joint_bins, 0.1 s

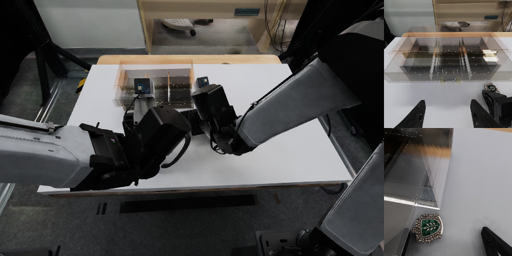R joints 36 108 37 29 20 15, 370 -115 15, 77 14 -62, 19 -98 1, 94. L joints -63 105 50 10 -56 -38, 310 18 97, 92 3 -39, 2 -100 -2, 59. Camera 8 -51 460, 57 -6 -82, -6 -100 3

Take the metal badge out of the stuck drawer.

127 130 131 127 128 128 255 128 128 128 128 128 128 156
